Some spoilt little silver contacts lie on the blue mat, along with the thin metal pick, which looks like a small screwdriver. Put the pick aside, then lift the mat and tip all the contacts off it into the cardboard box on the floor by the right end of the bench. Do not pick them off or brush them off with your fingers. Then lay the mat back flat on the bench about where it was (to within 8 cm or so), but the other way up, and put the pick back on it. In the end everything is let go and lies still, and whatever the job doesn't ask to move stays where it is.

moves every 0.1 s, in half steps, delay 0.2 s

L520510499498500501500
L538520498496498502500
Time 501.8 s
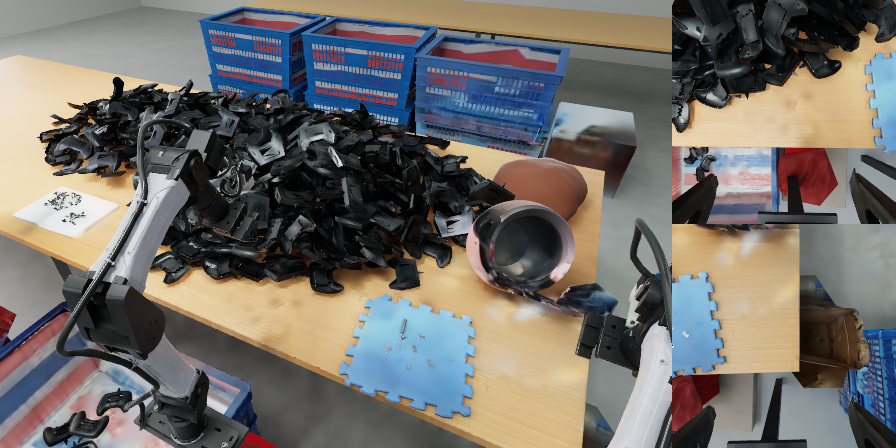C538 R606645347522588543588501453092 L447644426523588543589499455092

L579544499492496502487
L607560501489490501487
L627576500486484503484
L627580500486476503490
L625578501486474503486
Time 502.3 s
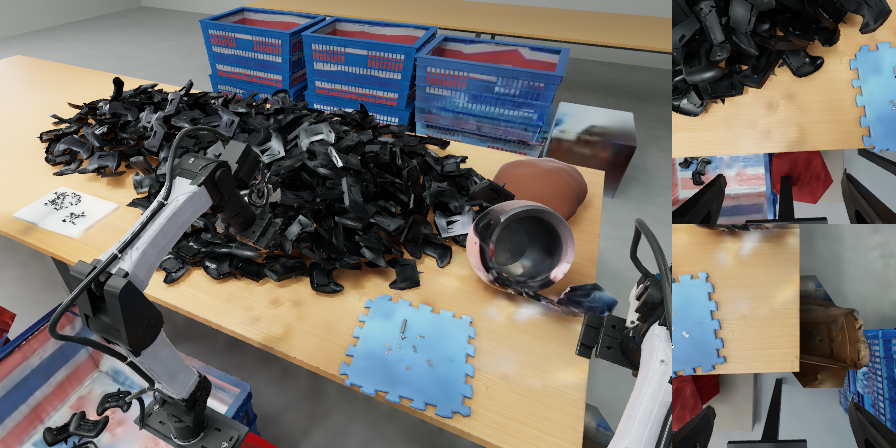C538 R606645347522588543588501453092 L462651425523590537586498450077

L625576501488472504491
L629574503488474504486
L634566505491476500490
L642554510495478496486
L645550508495478496490
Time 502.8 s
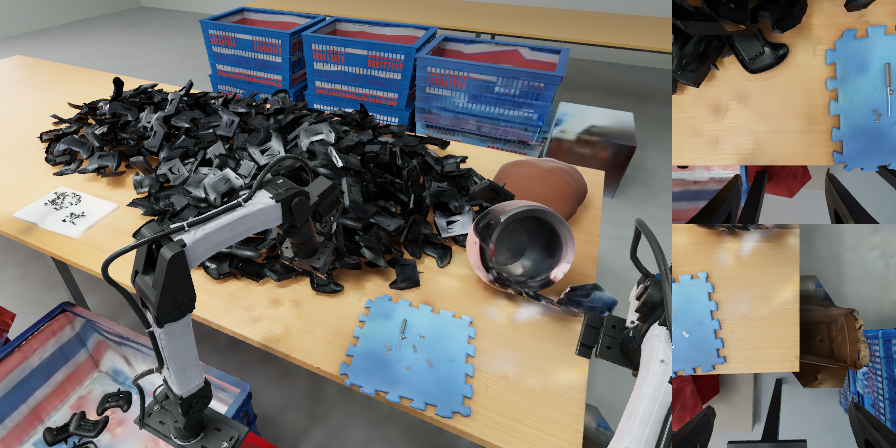C538 R606645347522588543588501453092 L490672423514596526589499455054

L647554507495480496487
L643560505494482497491
L630566501495482498490
L623570500494484497494
L606572500495486496495
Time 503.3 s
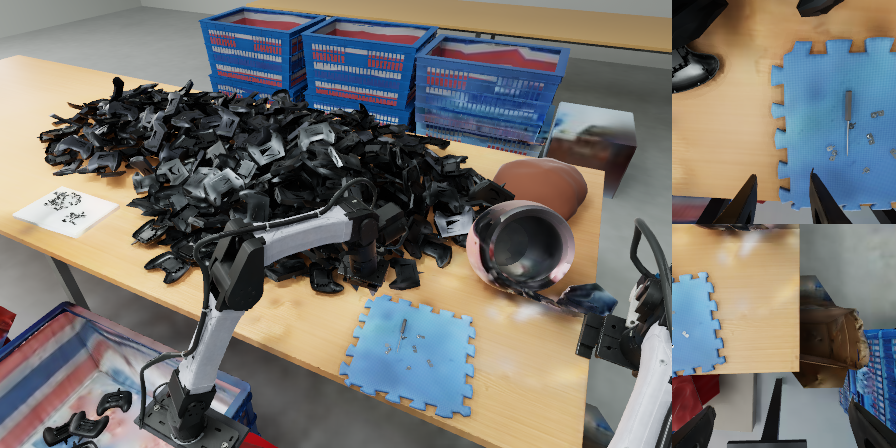C538 R606645347522588543588501453092 L519687423510597520592498461033

L595572499497490495500
L566554496500492496500
L547536495500494496500
L532510496501494493500
L525496500502494492500
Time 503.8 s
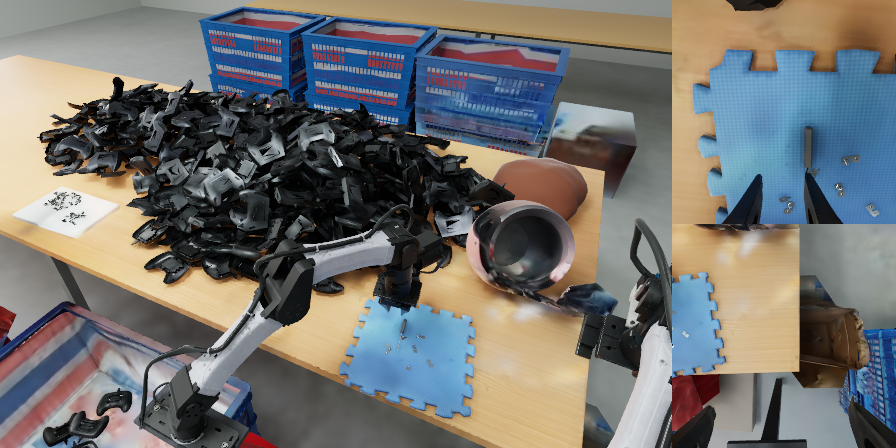C538 R606645347522588543588501453092 L536704423507598517594499465027

L521492500502496492500
L521492500502496492500
L521492500503498494500
L518492499502498495500
L518492499502498495500
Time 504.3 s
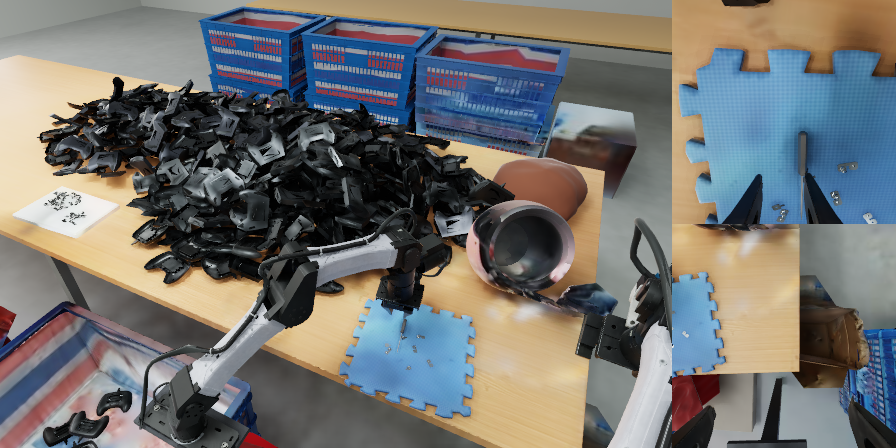C538 R606645347522588543588501453092 L537706423507598517594499466027

L515496499
L514500497
L512500498
L513500495
L513498495
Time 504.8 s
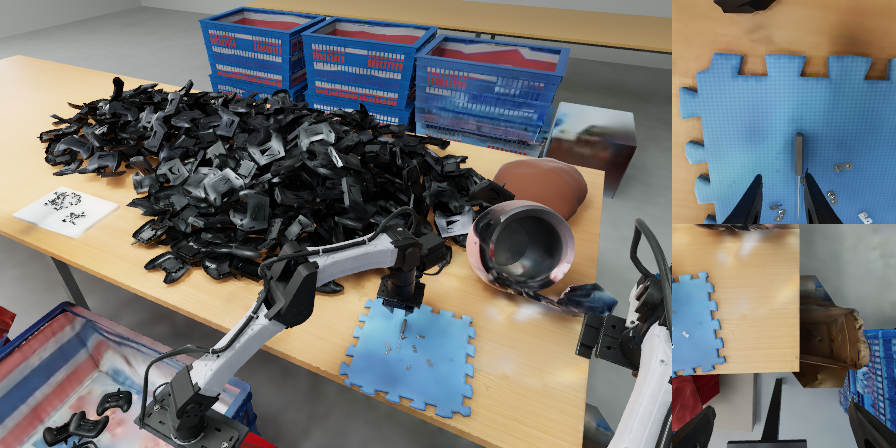C538 R606645347522588543588501453092 L538705424509598517594498466027

L512498498
L512498496
L512498498
L512498496
L512498496
L512498496
L523512492504498495506
L534524491506498494506
L528542489505500497506
L513560491
L498558496501498506500
L494548501501496506500
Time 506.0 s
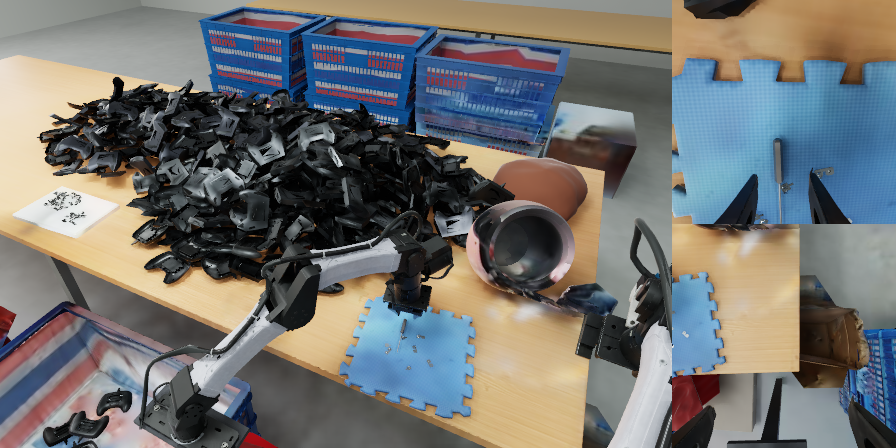C538 R606645347522588543588501453092 L543707423513597519594494465034

L496530500
L496520502
L496516502
L498514501
L498514501
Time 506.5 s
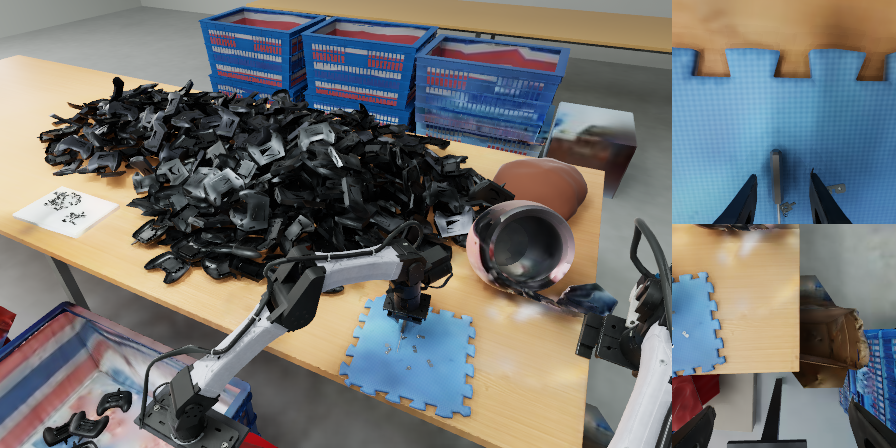C538 R606645347522588543588501453092 L543712422512597519594495465035

L498514501
L498514501
L498514501
L498514501
L498514501
L498512501
L497510499
L500506500
hold
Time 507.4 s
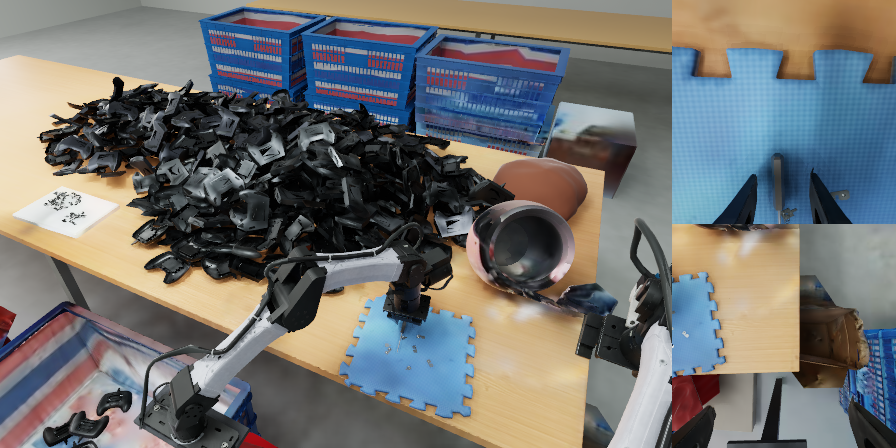C538 R606645347522588543588501453092 L543714422511597520594496467035

hold
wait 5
L501496502
L501496502501500497474
L501498502501500497474
L497498499500500500479
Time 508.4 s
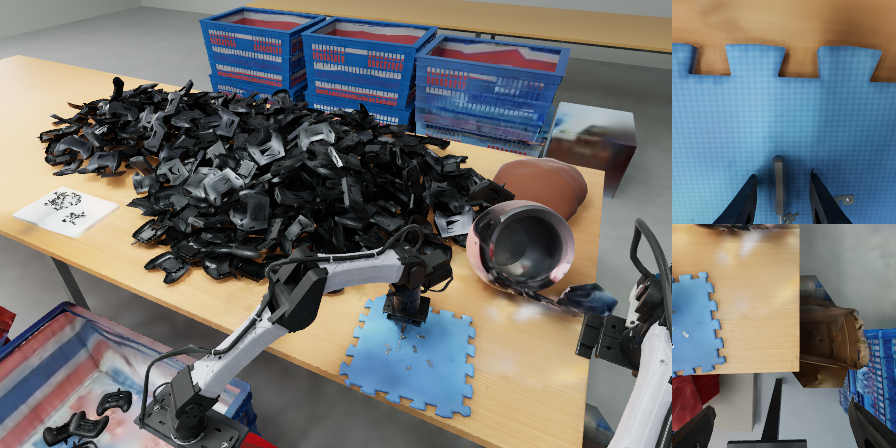C538 R606645347522588543588501453092 L543715422510597520594497467028

L496496497498500501490
L495496498498500501491
L495496498498500501492
L495496498498500501492
L496496497
L496496497
L496478497
L496460497
L480422506501504497492
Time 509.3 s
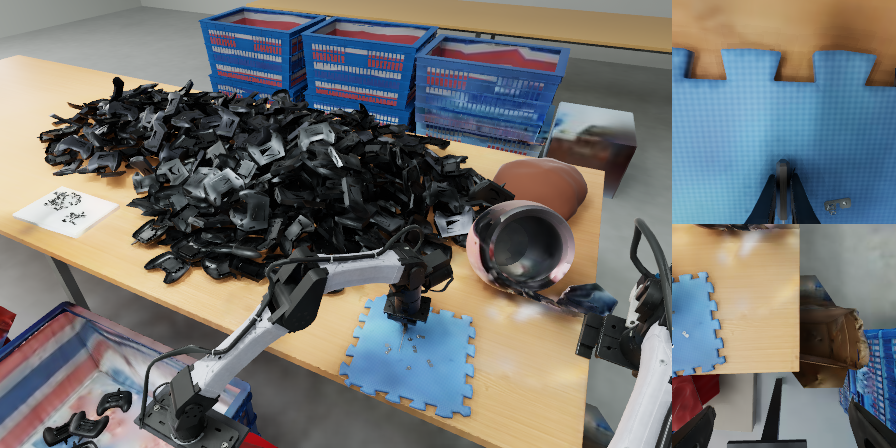C538 R606645347522588543588501453092 L543715422511597520594496467009

L470392516503510494492
L419398527502522492492
L380400539504532486492
L347416548504538486492
L337440547502544492492
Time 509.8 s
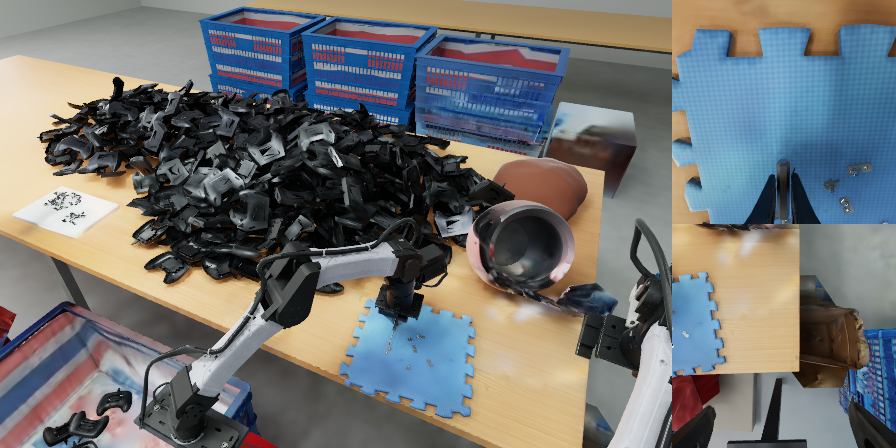C538 R606645347522588543588501453092 L534708422507598518593500462009

L339462534500552496492
L345472529499556494492
L355480526501556493492
L364486525501554490492
L402516516501548490492
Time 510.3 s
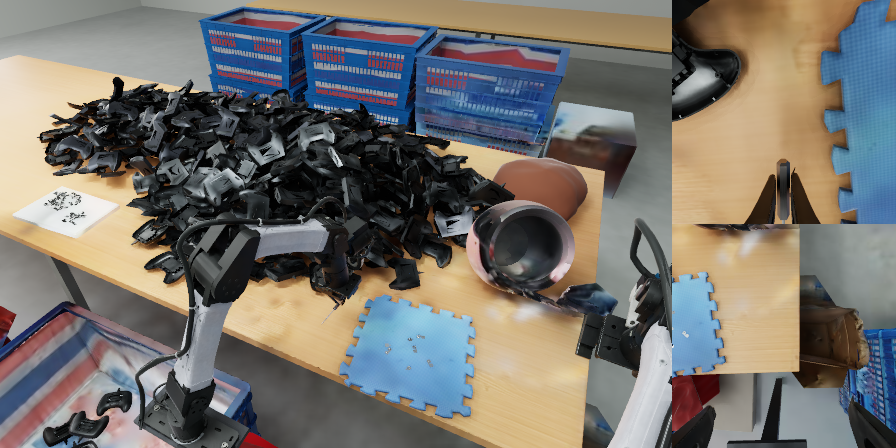C538 R606645347522588543588501453092 L499703432512598515584498445009

L437544509503540489492
L471554497501530490492
L490550490501522493492
L501530493501514493492
L499524494497508495492
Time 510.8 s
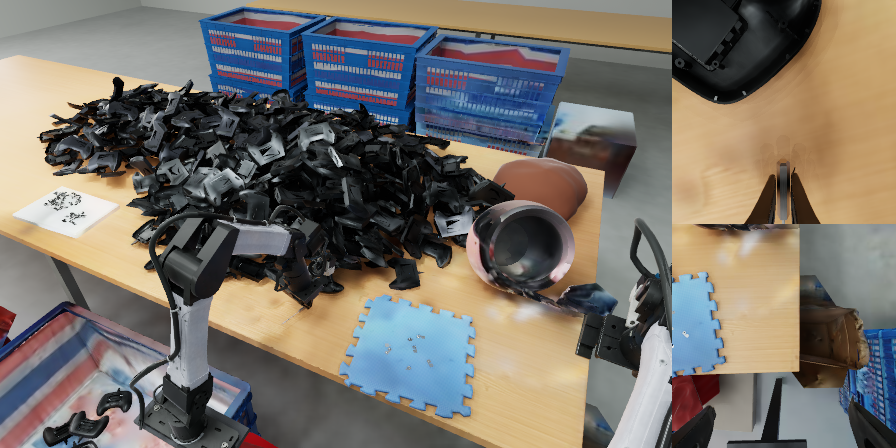C538 R606645347522588543588501453092 L481712436516598513571497430009

L499514494495506496492
L500506496497506495492
L500502496497506495492
L500500496496504493492
L500500496496504493492
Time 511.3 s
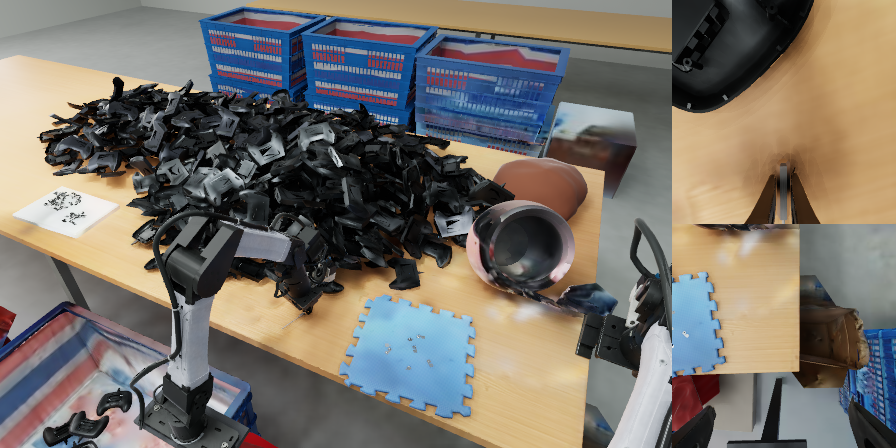C538 R606645347522588543588501453092 L481716435517598513569497428009

L498500496497504495492
L498500496497504495492
L498500496497504495492
L498500496497504495492
L498500496497504495492
L498500496497504495492
hold
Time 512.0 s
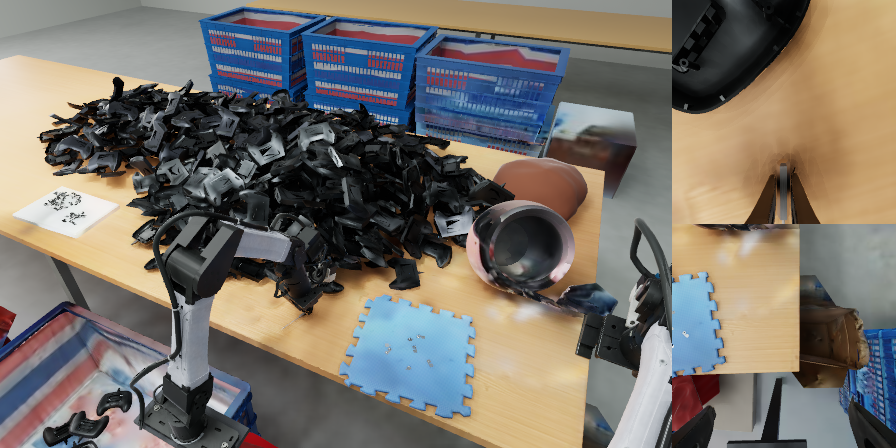C538 R606645347522588543588501453092 L481716435518598512569497427009

L500496500
L501496502
L501496502
L501494502
L501496502
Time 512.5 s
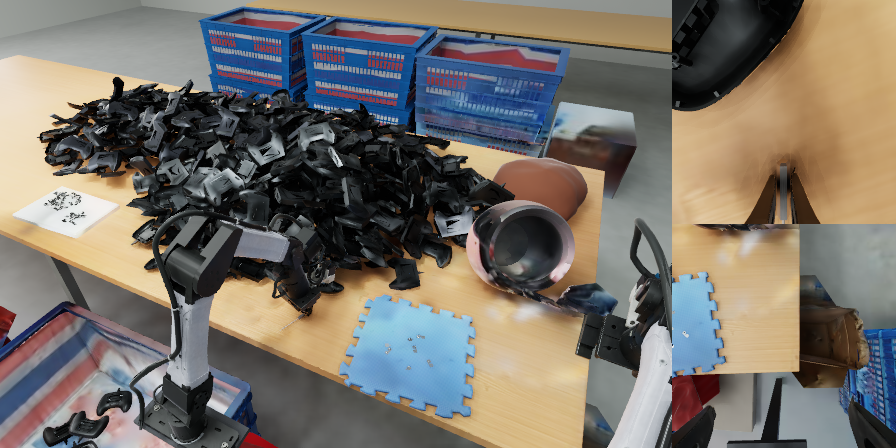C538 R606645347522588543588501453092 L481717435520598510567494426009

R493504504502498495500 L501494502502498499520
R485506510501494490500 L501494502502498499520
R463516520506486477500 L501494502502498499514
R443522526509482466500 L499494503
R425538525509476454500 L498480501
R422548524507476446500 L499464503
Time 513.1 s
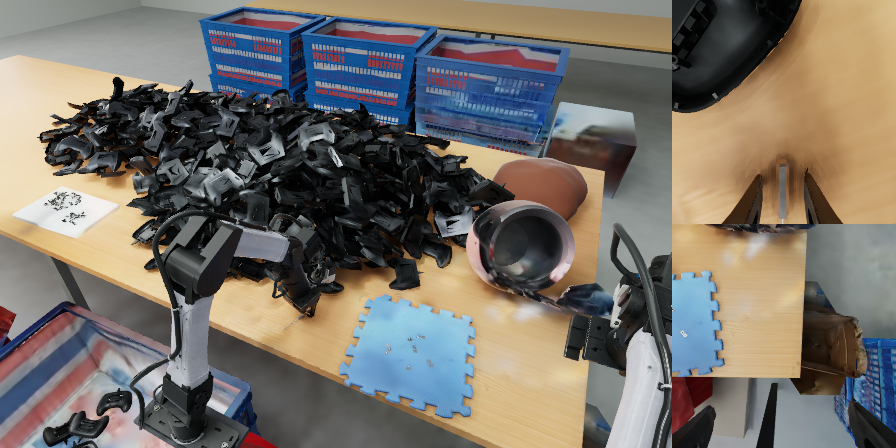C538 R602648350524586546591496460092 L481717434520597510567494426027

R425558522507478442500 L511424503
R433560523508480439500 L527382513507500496500
R435556519510482438500 L583374532521502484500
R435552519513482436500 L626388537529502478500
R432544516517482434500 L655428521525504480494
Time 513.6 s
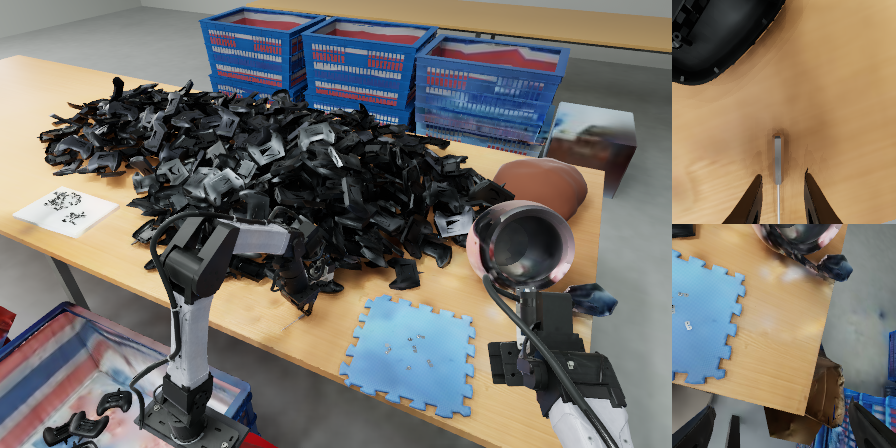C538 R581660359535570562593466486092 L481710433517598506567493426027

R427540512518480431500 L663460519520502482494
R418536508519480431500 L662486522517498484493
R412536502521480430500 L656496520516498487500
R406542494518482427500 L657490522517496486494
R404544486517484425500 L663482524520498482500
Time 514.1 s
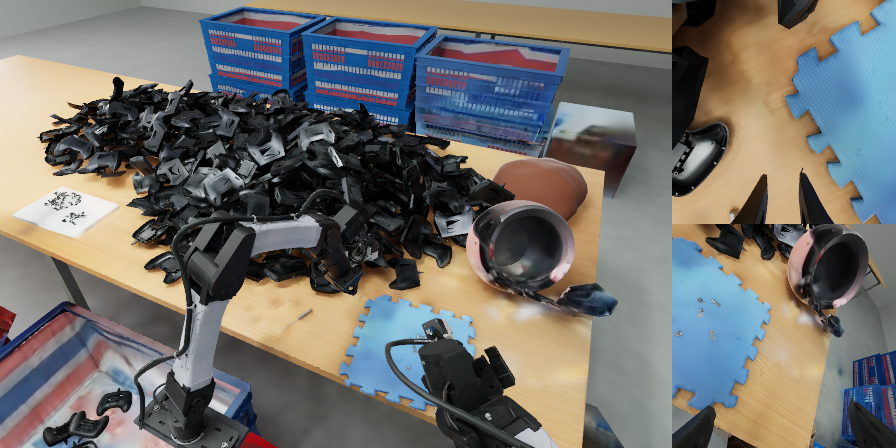C538 R557672365538544581576435500092 L512700438532593518560494420019

R405550480513486427500 L664482523520498482495
R408558477509490425500 L662484522520498482500
R417574481503492426500 L651500519518498483500
R423586484497494427500 L637516515517496486500
R442602490491496428500 L597546511513496491500
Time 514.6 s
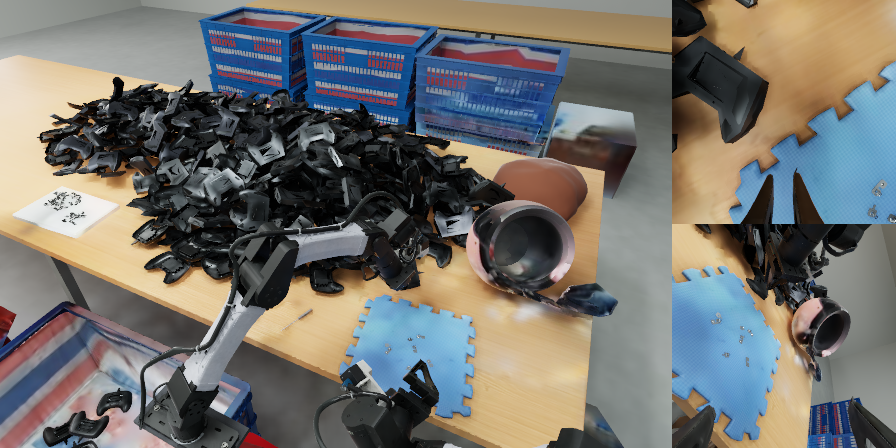C538 R530684365532518593547412501092 L546700442544586526556497417012

R451610497489496433500 L563568507509494495500
R465600503489498442500 L530566504506494499500
R472584506490498451500 L516554505504492500500
R479554507494500467500 L508538498503494501500
R483534507495500478500 L502538495501494502500
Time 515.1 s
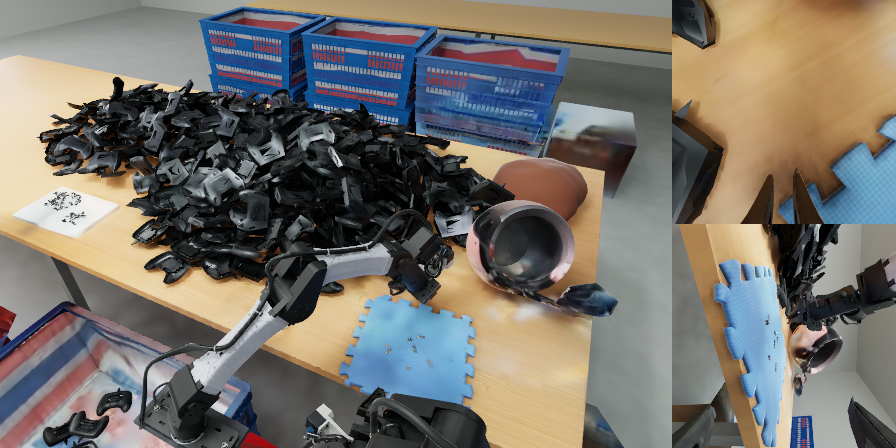C538 R519706365531509595513401506092 L562711444549581531554499416012

R488512504499502489500 L500536491500496504500
R488500504 L499528489498496505500
R490496503 L502518492500496504500
R492496502 L502516492
R492496502 L502516492
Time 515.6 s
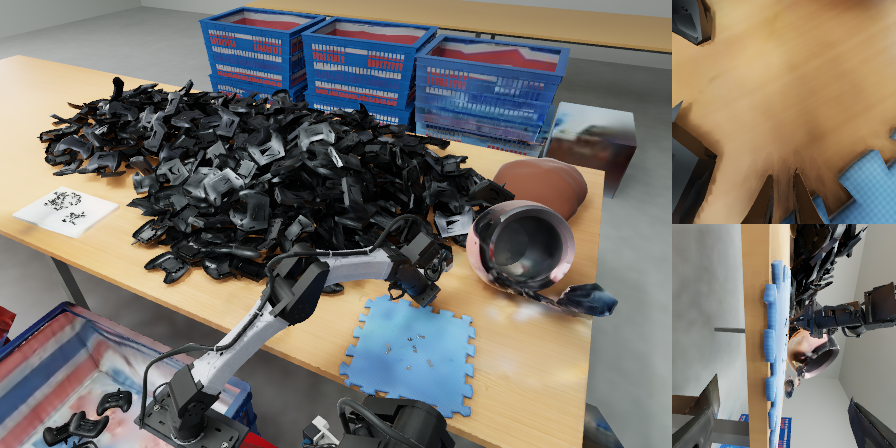C538 R517713366531509595499400510092 L562714445550581532555499416012

R492496502 L502516492
R492496502 L502516492
R492496502 L502516492
R492496502 L502514492
R494498501 L502508495
R496498497
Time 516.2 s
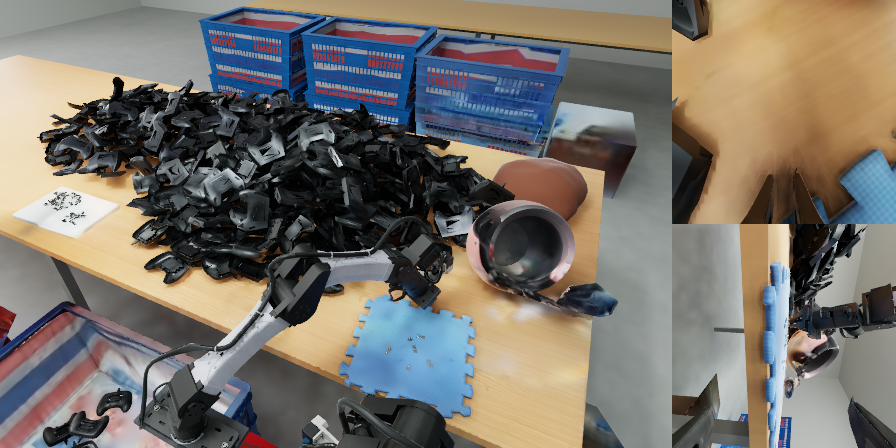C538 R517713366532509594500400509092 L562716444549581532555500417012

hold
hold
hold
hold
R504500503 L497498495
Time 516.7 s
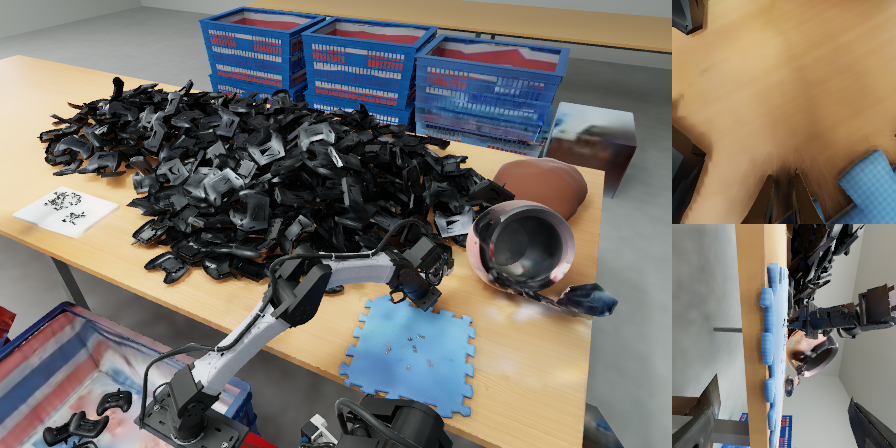C538 R517712366532508594500400508092 L562716444548581533556500417012

R507500505500502500500 L493496488
R520502512499506498500 L485498472
R535502518499512498500 L475498454
R544502522499514498500 L469500442
R550502525499516498500 L469500437
R549504524499516498500 L471500441
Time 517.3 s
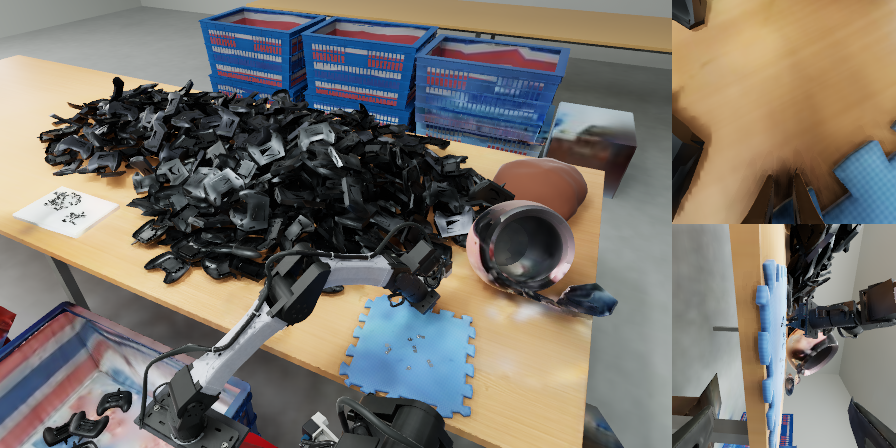C538 R518712367534508594501400508092 L561716441549580535557501418012

R549504524498516496500 L471502441495502503500
R540504519498514496500 L477504449495502503500
R534502516499510498500 L482506458495502503500
R522502511499506498500 L487506468495504503500
R515504508 L488506473495504503500
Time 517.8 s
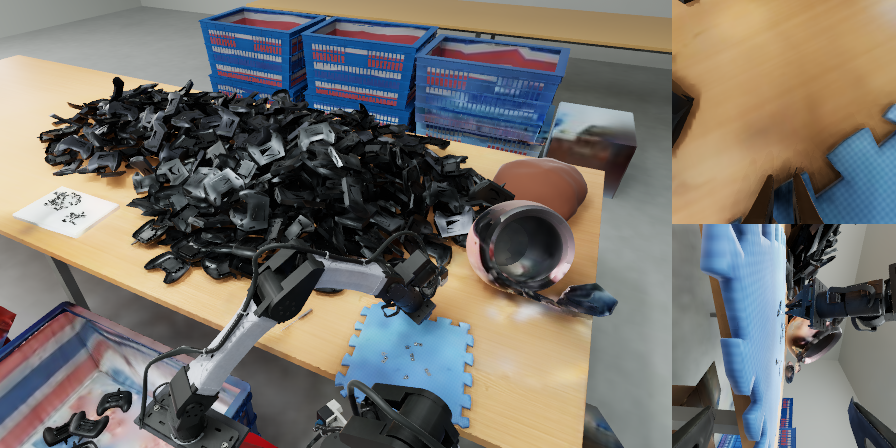C538 R526712371543508590502400508092 L557715434548580536558502419012

R512504505 L489506474495504503500
R512504505 L491508475493504504500
R510502506 L492508477493506504500
R510502506 L492506477495506503500
R510502506 L492506477495506503500
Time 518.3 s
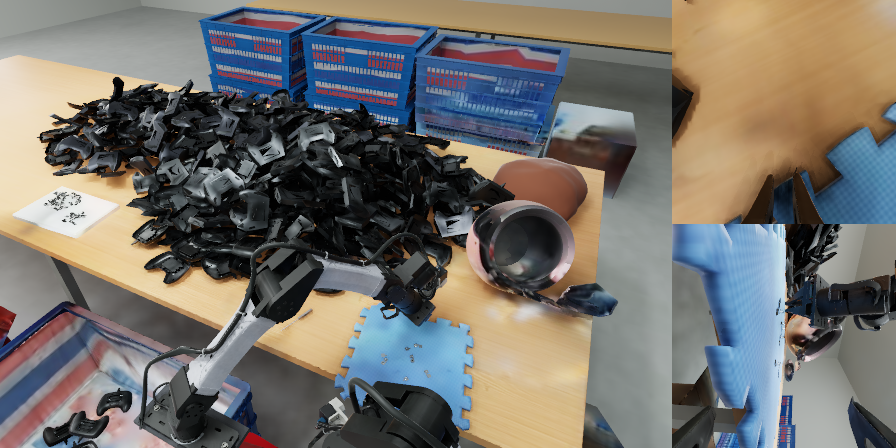C538 R527712371544507590501400508092 L556715433548579537559502419012

R510502506 L492508477493506504500
R510502506 L492508477493506504500
R509502504 L492506477495506503500
R504502503 L492506477495506503500
L492506477493506504500
L492508477493506504500
L492506477495506503500
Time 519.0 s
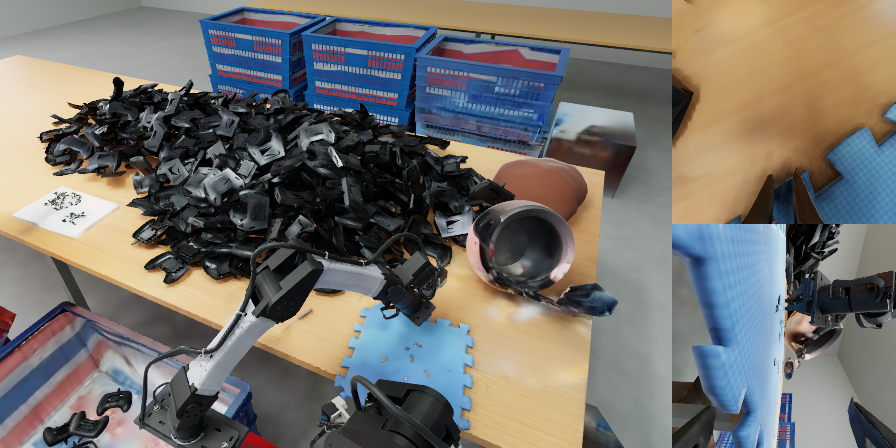C538 R528712372545507589501400508092 L556715433548579537559502419012

R500502500500500500481 L495490482495506503500
R500502500500500500481 L498476488493506504500
R500502500500500500472 L503434505495506503500
R500500500501500502481 L510394522496504500500
R500500500501500502472 L472386533492502502500
R500500500501500502481 L429396536488500507500
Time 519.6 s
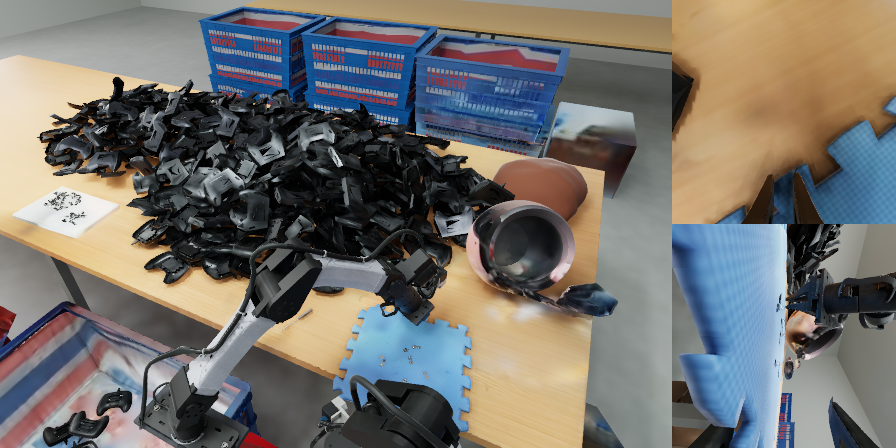C538 R528712372545507589501400508059 L554713431542584533558502419012

R500500500501500502472 L371430531481496519507
R500500500501500502481 L359422528482496517507
R500500500501500502484 L355416517483498514510
R500500500500500500492 L352428507481500515507
R500500500500500500493 L349444506480498518509
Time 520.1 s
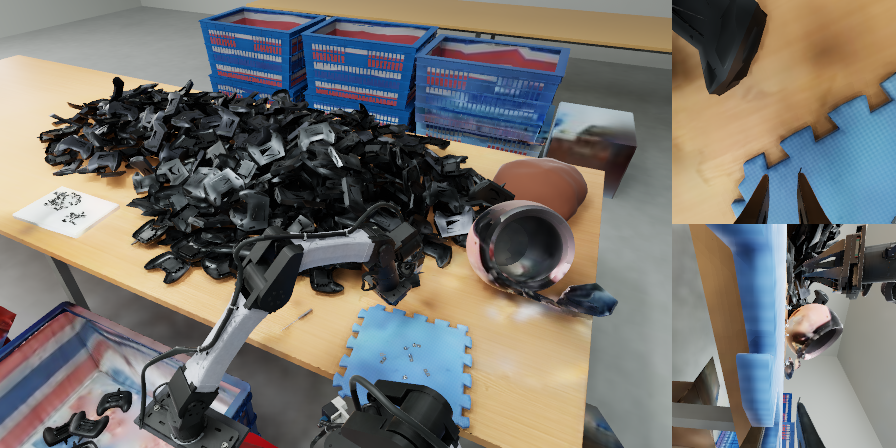C538 R528712372545507589501400508016 L532705434523595521563502422019

L346454510479498520506
R500500500500500500491 L352470512482498517507
R500500500500500500492 L358482515486500512505
R500500500500500500493 L377506512492502506500
L395524511496504505500
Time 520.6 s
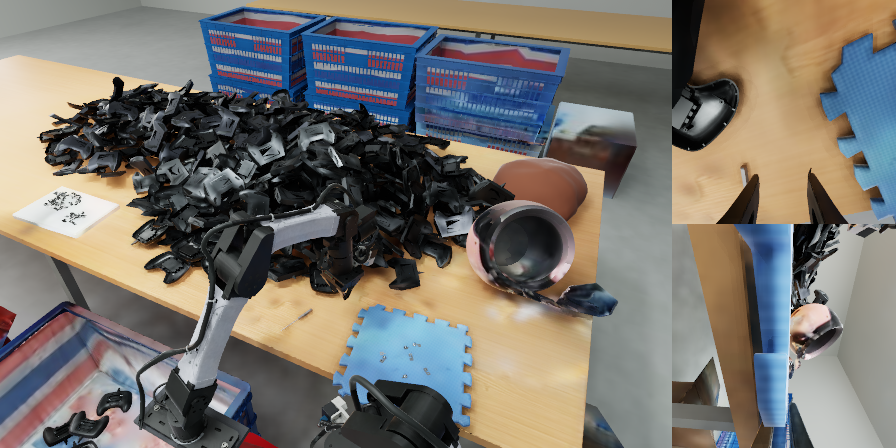C538 R528712372545507589501400508008 L500701436502600504568502426033

R501490502 L431520510502506499500
R502482504500498500493 L455510513504506495500
R511454508500496500493 L468504508
R519428510500492500493 L475500504
R542398514503488501493 L481498503
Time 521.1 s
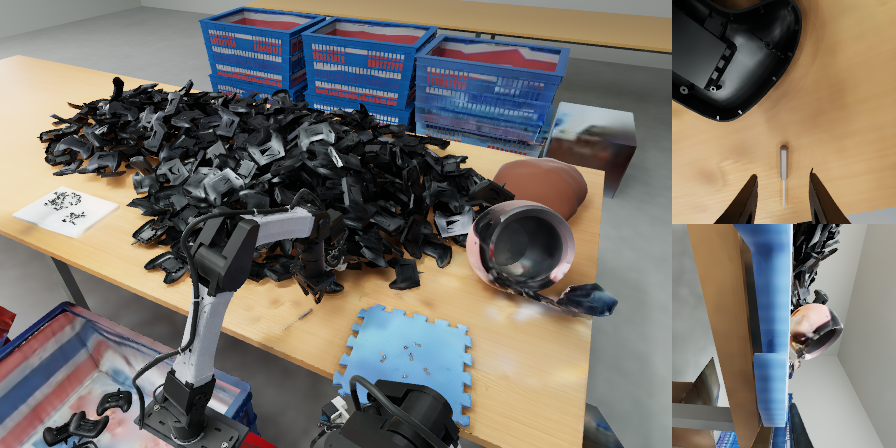C538 R528712372545507589501400508008 L484707438499600501567501426034

R559388516501482497493 L483498502
R582392517499480494493 L484500491497502499500
R588396516501478493493 L485504476494504501500
R594410511501478493493 L484504479494504501500
R597420507501478493493 L488500486
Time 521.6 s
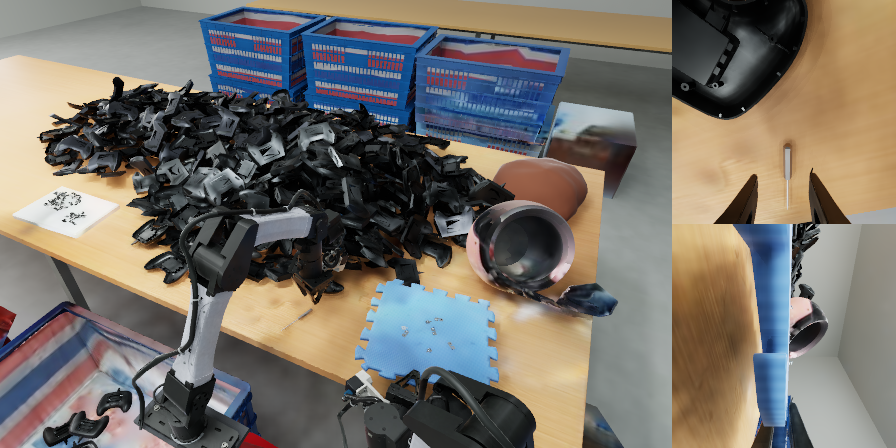C538 R542692375544506590503400505008 L483707437499600500567501426034

R600430501502480495493 L493492495
R599436494504480495493 L495492496
R599446485504484495493 L496492497
R600454478503488496493 L494492497
R597464466503492496493 L494492497
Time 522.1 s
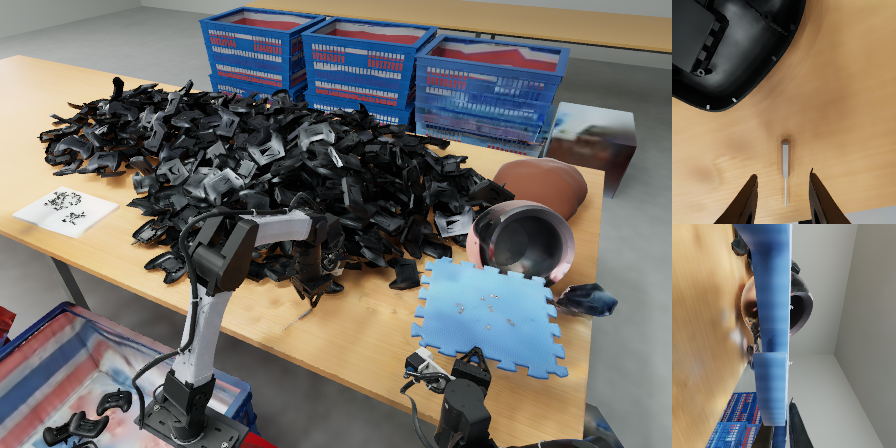C538 R571676376545504589502400504008 L482709436498600499567500426034

R595470458503494496493 L494490497
R591480445501498497493 L496490497
R586490436499500498493 L495490498
R572496423501502497493 L495490498
R561502415501502497493 L496490497
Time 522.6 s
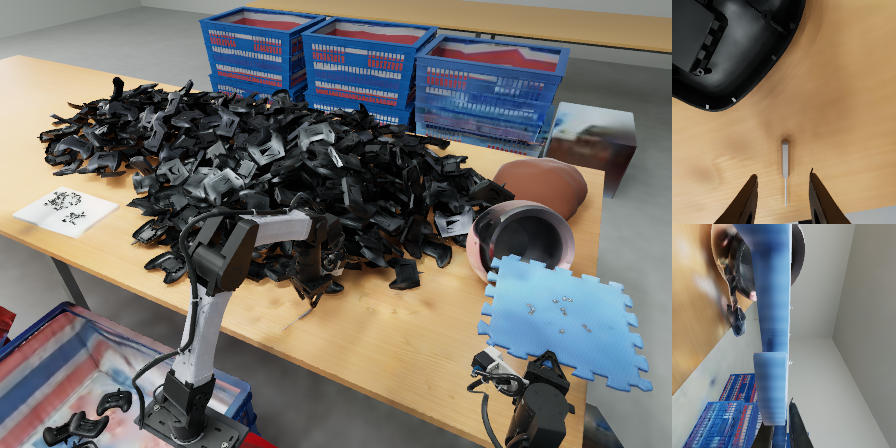C538 R599668365555503584502400502008 L482709436498600498567500426034

R537510421499498498493 L496490497
R518512431499494498493 L495490498
R498512458504488507493 L495490498
R487512475510486515493 L495490498
R481514494530484538493 L495490498
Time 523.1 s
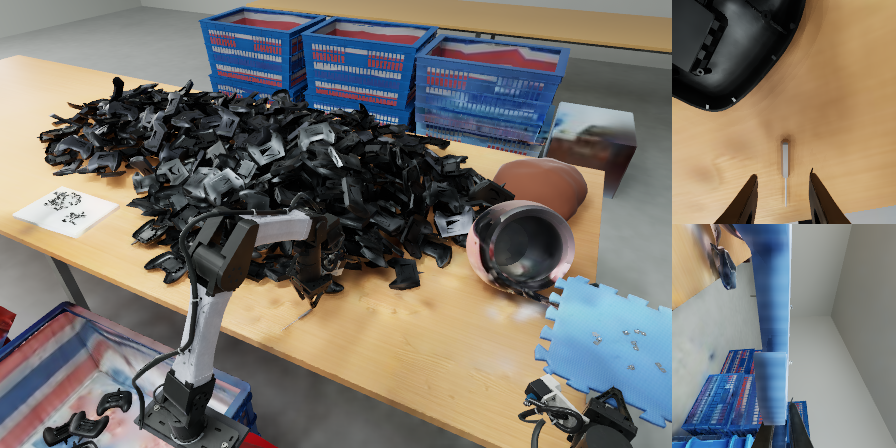C538 R615666346565501576502400500008 L482709436498600498567500426034

R480514501547486561493 L496490497
R482516505566488589493 L498490496
R484514504580492607493 L498490501
R488512502590494617493 L498488501
R488510502593494623493 L498488501
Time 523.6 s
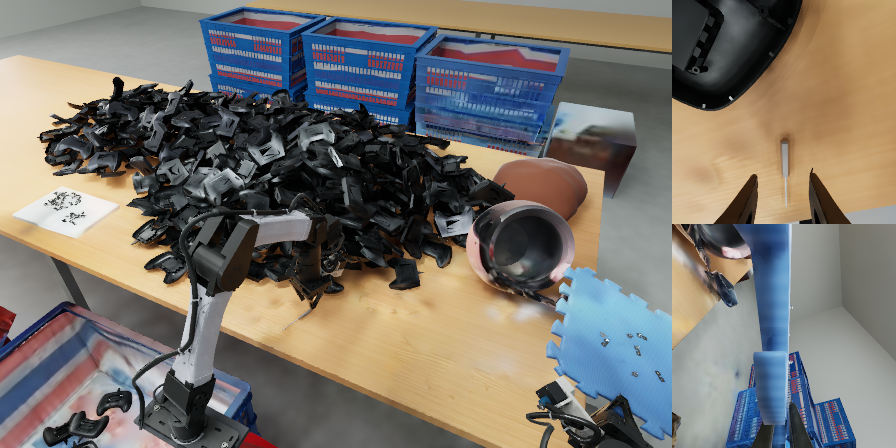C538 R615666344562501578530407478008 L482709435497600498566500425034

R489512501594494624493 L498488501
R489512501594496624493 L498488501
R489512501586496613493 L500488500
R489512501577496602493 L498488501
R489512501553496569493 L500488500
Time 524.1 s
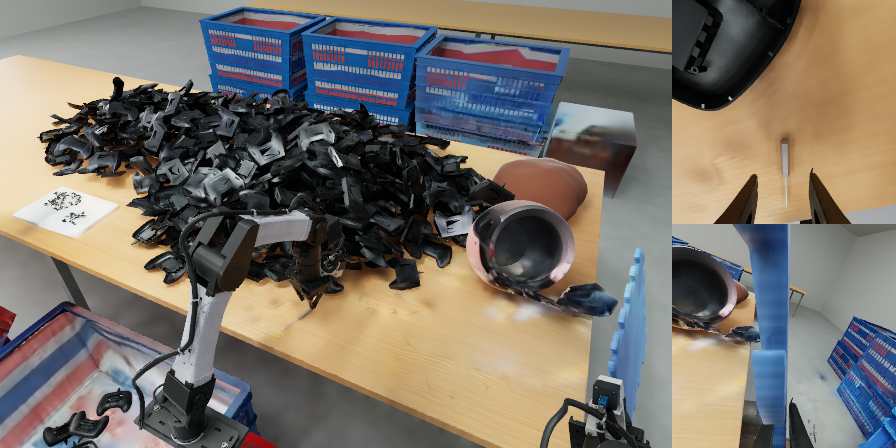C538 R615666344562501579576471441008 L482709435497600498566500425034

R489512501532496542493 L500488500
R491512500517496523493 L500488500
R491510500508496511493 L501486502
R491512500504496507493 L501486502
R491512500502496504493 L501488502
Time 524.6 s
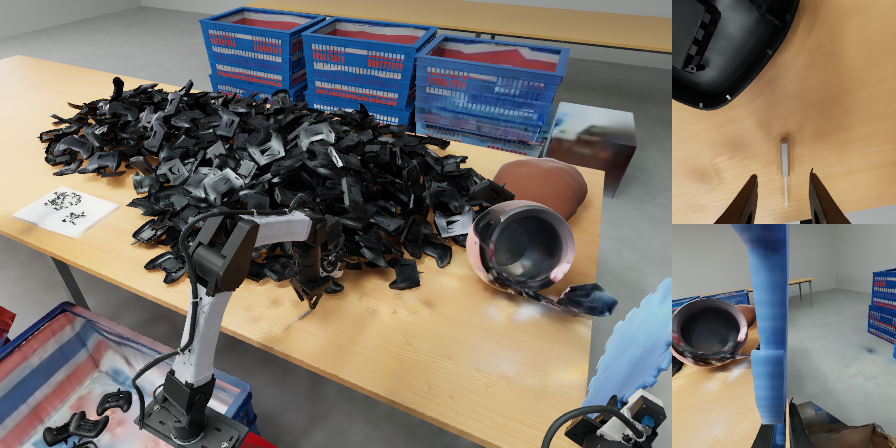C538 R615666344562501579578515439008 L482709435497600498566500425034

R491512500 L502488504
R491510500 L501488502
R491512500 L501488502
R491512500 L501488502
R491512500 L501488502
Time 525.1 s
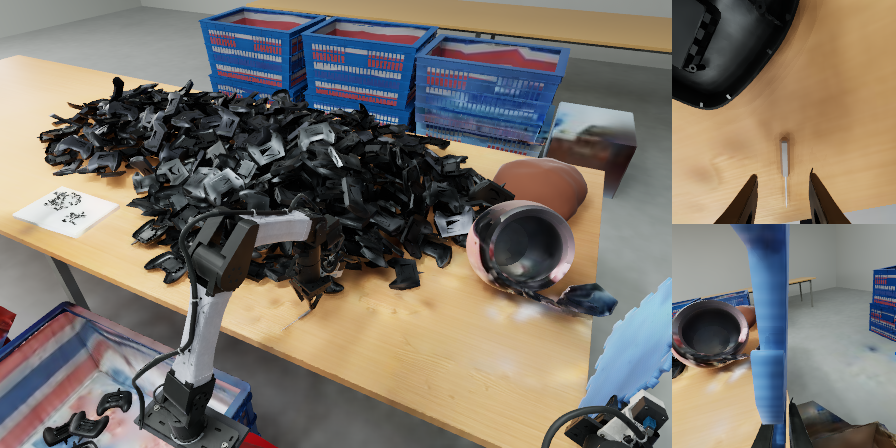C538 R615666344562501579578516439008 L482709435497600498566500425034

R491512500 L501488502
R491512500 L501490502
R492508502 L500494500
R494500501
R496498500
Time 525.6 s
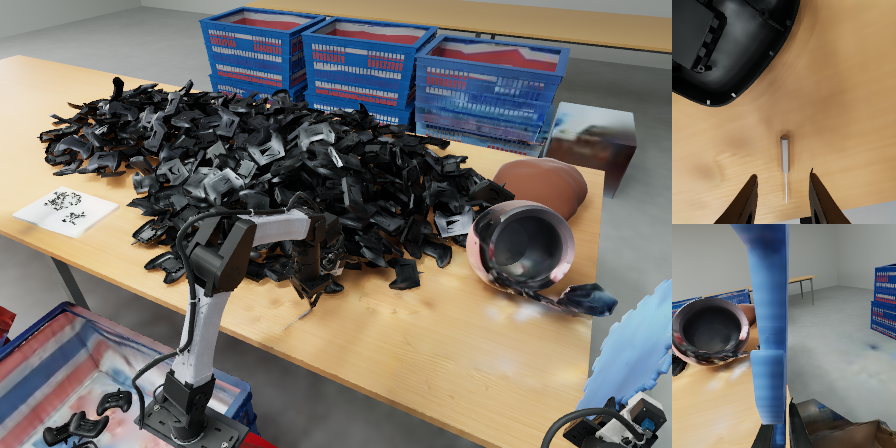C538 R614668344561501579578517440008 L482708435498600499566500425034

R496498500
hold
hold
hold
hold
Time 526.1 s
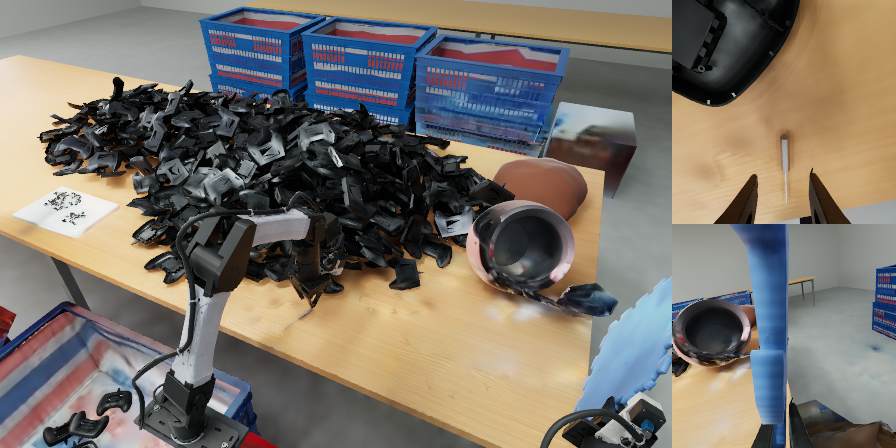C538 R614667344561500579578517440008 L482708435499600499566500425034

R498504501
R498504501
R498504501
R498504501
R500504500
R498504508504498507493
R493504517508498514493
R486504537521496530493
R478500553530494543493
R475500559537496557493
